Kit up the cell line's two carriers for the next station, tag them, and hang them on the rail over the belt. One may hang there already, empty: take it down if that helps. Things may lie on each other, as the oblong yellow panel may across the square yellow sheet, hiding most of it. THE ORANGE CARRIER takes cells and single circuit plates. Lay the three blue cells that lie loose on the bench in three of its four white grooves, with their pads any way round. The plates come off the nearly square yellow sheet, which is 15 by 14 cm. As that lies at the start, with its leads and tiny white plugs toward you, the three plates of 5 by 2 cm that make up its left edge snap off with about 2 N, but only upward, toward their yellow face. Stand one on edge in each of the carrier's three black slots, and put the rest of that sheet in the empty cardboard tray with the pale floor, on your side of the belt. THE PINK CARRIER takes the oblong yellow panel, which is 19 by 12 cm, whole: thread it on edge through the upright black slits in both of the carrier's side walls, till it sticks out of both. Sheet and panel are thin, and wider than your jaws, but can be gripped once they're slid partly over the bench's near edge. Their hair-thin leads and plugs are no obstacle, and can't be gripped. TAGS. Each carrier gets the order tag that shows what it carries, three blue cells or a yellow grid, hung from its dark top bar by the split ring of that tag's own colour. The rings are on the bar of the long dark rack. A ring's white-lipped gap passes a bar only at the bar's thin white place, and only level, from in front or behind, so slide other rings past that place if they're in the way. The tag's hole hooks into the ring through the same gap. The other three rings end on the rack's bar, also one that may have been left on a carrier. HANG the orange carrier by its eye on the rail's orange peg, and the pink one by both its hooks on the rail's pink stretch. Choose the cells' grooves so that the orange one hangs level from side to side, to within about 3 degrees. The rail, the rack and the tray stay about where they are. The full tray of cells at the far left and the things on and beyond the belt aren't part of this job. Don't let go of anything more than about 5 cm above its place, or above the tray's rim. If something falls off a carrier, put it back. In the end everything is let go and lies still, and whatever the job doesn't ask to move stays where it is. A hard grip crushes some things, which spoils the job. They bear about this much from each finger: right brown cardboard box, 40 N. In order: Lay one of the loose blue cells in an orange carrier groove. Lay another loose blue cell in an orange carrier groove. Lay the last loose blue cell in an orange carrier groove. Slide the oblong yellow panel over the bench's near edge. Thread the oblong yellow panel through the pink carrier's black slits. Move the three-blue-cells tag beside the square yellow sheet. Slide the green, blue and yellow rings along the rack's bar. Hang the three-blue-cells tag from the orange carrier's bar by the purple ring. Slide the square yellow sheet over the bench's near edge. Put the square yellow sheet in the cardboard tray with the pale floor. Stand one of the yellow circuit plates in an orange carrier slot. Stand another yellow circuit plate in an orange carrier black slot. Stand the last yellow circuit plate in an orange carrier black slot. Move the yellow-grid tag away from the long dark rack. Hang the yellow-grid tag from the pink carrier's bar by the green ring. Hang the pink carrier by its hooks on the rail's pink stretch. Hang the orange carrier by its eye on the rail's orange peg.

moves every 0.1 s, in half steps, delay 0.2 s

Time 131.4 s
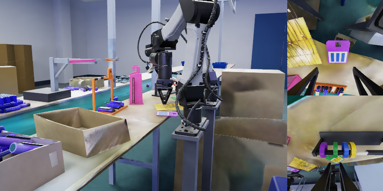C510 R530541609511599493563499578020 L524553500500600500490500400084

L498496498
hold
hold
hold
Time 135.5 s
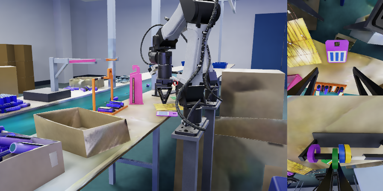C510 R535546613509599494562499578010 L523553499500600501489501401084

R519502532
R521504532
R521506532
R521508532
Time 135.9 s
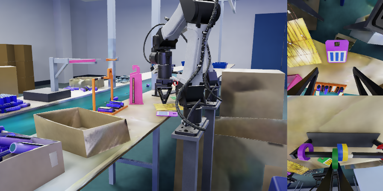C510 R538544617508600494562499578010 L523553499500600501490501401084

R521508532
R521508534
R521506534
R523506534
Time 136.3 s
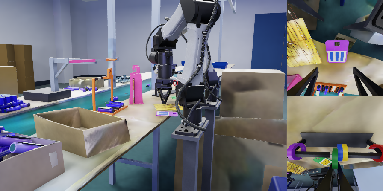C510 R541545621508600494562500578010 L523553499500600501490501401084

R523508532
R516508541504498500491
R506510550508498505491
R498510550515498513491
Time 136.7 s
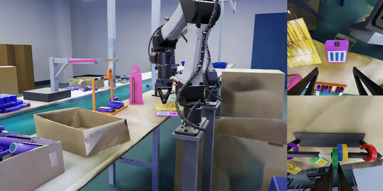C510 R545544626507600495562500578010 L523553499500600501490501401084

R490510547522498520491
R487508535526498526491
R482506528533498533491
R478502528538498539491
